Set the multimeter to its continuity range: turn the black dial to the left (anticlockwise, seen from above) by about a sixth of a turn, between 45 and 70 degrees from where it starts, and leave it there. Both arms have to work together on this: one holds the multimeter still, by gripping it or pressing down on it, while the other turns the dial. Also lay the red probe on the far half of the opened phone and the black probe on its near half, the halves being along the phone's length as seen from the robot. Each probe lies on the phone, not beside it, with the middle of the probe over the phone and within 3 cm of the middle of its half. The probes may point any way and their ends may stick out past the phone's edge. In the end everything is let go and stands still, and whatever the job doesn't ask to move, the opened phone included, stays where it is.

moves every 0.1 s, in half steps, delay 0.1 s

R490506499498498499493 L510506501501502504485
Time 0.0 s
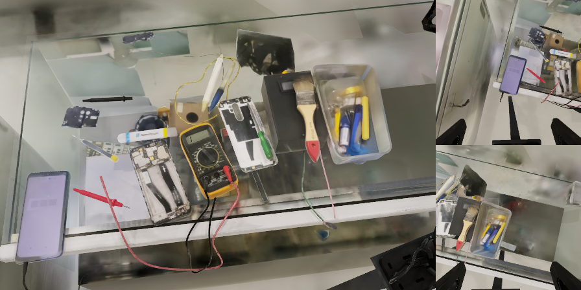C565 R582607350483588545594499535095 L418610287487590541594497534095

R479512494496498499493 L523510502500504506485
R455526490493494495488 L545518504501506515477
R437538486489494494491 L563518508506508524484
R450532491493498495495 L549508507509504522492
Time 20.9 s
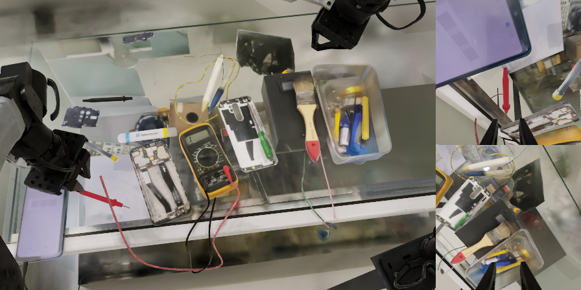C565 R542634361478596519548494588028 L440670311518598495531499595025

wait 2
L498506499
L496512499
L494522498
L493534495
L496548494
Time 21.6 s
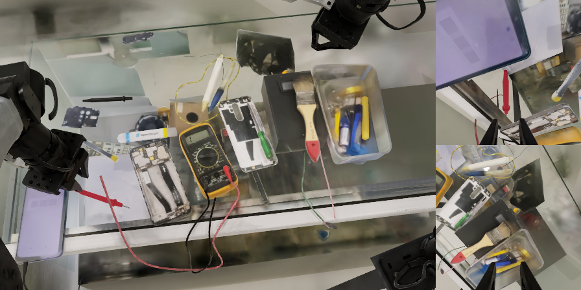C565 R542634361478596519548494588028 L439671311518598496530499595025

L501556492
L501548496
L503548497
L503546497
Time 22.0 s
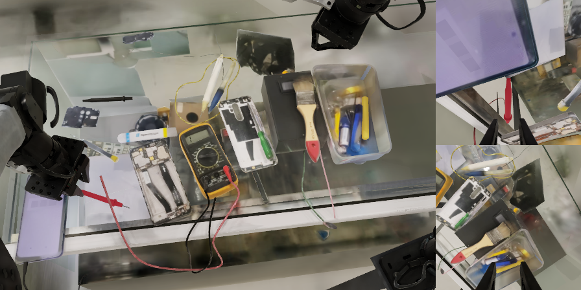C565 R542634361478596519548494588028 L439675310517598497530498595025

L505550493494504498500
L507550492494504498500
L507546492494504498500
L508544490494504498500
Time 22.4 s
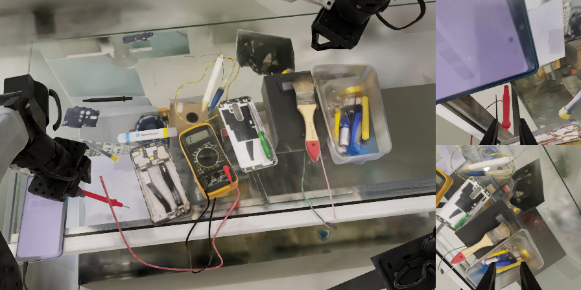C565 R542634361478596519548494588028 L439678310517598497530498595025

L508544490494504498500
L508544490494502498500
L508540488494502498500
L508534490494502498500
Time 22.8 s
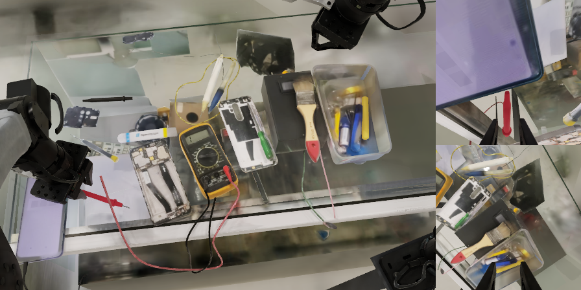C565 R542634361478596519548494588028 L439680310517598497530498595025

L505530491494502498500
L505528491494502498500
L506528489494502498500
L506524489494502498500
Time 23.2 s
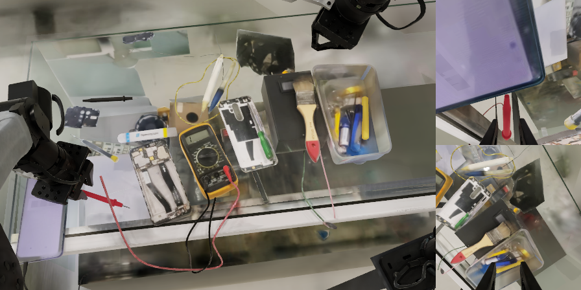C565 R542634361478596519548494588028 L439682310517598496530498595025

L505516493
L503506499
hold
hold
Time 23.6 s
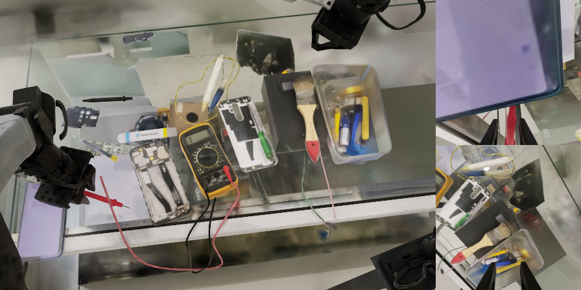C565 R542634361478596519548494588028 L439684309518598495530500595025

hold
L503502499
L503506499
L503506499498502499495
L503506499498502499495
L503506499498502499490
L501506496498502499490
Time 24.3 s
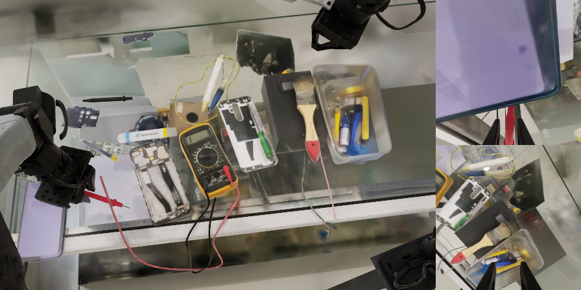C565 R542634361478596519548494588028 L439684310518598495530499595017

L501506496498502499491
L501506496498500499494
L501506496498500499495
L501506496498500499495
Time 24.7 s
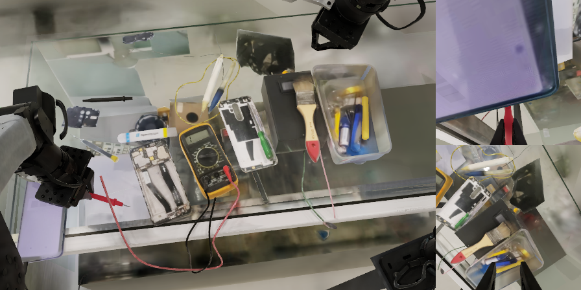C565 R542634361478596519548494588028 L439684310518598496530499595009

L501506496498500499495
L499474496498500499505
L499442497
L497416497
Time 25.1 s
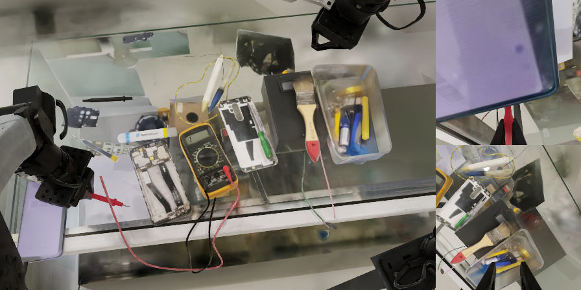C565 R542634361478596519548494588028 L440682309519598493530501595009

L494394506
L495404515
L496420518506502502500
L502428535504506501500
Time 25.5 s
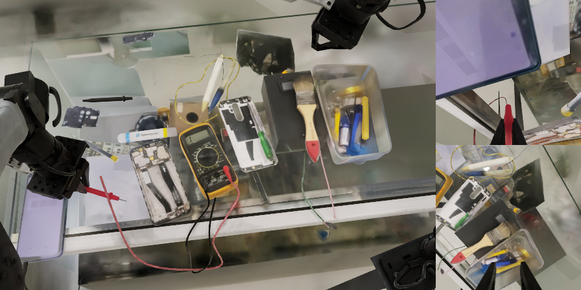C565 R542634361478596519548494588028 L439674311519598493531501595010

L507432551504510501500
L523436568502514501500
L535450563498516499500
L534460542496514501500
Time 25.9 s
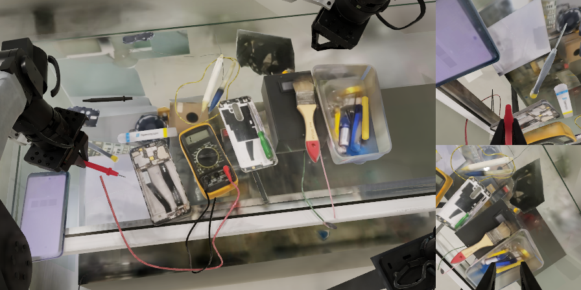C565 R542634361478596519548494588028 L442666323518598495537498593010

L547468529496516501500
L558472523496516501500
L552474521497514501500
L561486513500514500500
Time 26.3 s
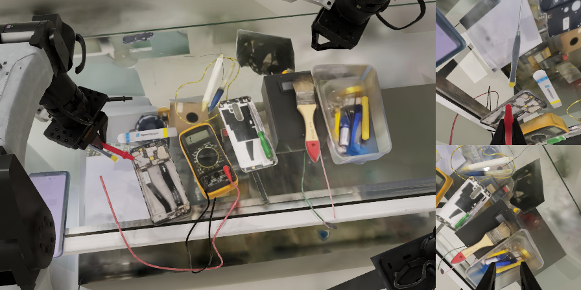C565 R542634361478596519548494588028 L451665329517598492546499589010

L560494504500512500500
L548496502500508500500
L542508500
L532514499502500501500
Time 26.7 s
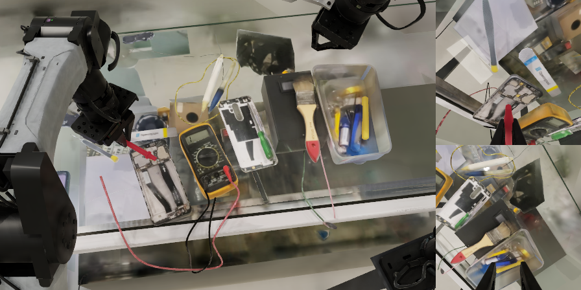C565 R542634361478596519548494588028 L460666329516598489553501585010

L526518499
L520510503504498499500
L515504512508496501500
L508502513509496499500
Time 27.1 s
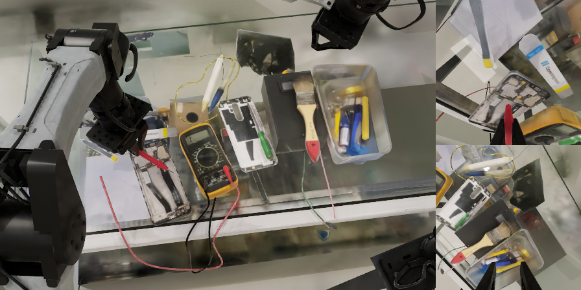C565 R542634361478596519548494588028 L464671327516598487555502584010

L505504510506496500500
L506502508506496500500
L505498510506496500500
L504502508506496500500
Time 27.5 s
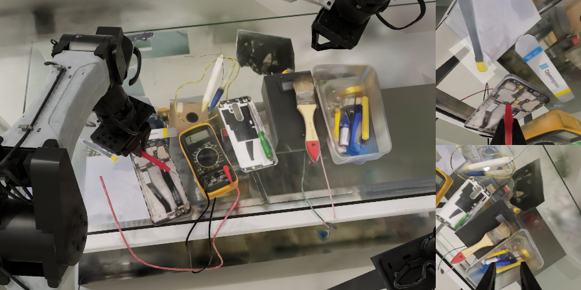C565 R542634361478596519548494588028 L464674327516598487555502584010

L503502510506496500500
L501498509504496499500
L500492511506496500500
L501490509504496499500
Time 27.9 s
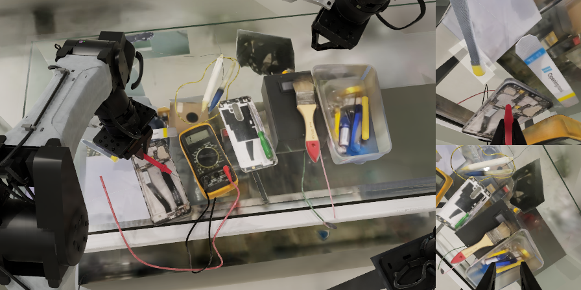C565 R542634361478596519548494588028 L464676327516598488555501584010

L501488509504496499500
L502488507
L502488507
L502488507
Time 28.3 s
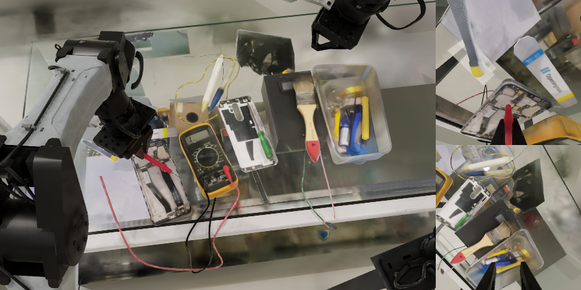C565 R542634361478596519548494588028 L464676327516598488554501584010

L502488507
L502488507
L500490506
L500490506
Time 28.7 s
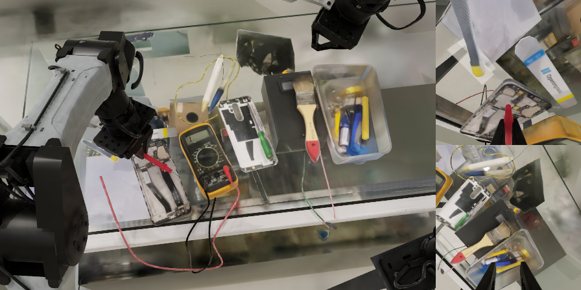C565 R542634361478596519548494588028 L464676327516598488553501585010

L501490504
L501490504
L501492504
L501492503
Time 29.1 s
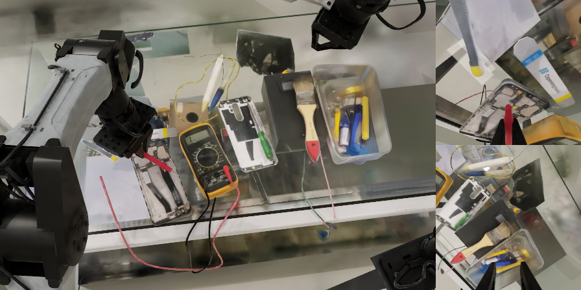C565 R542634361478596519548494588028 L464675328516598489553501585010

L499494502
L500496500
L500496500
L500496500
L500496500
L500496500
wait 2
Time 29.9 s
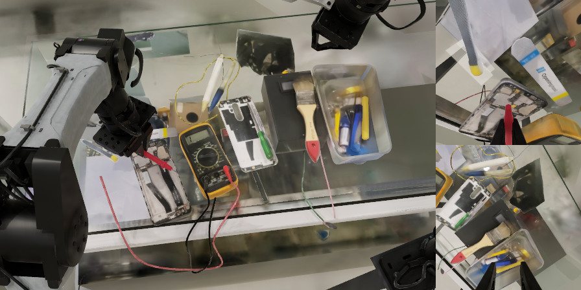C565 R542634361478596519548494588028 L464675328516598490553500585010

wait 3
L501510498
L501518498
L499526497
L499532496
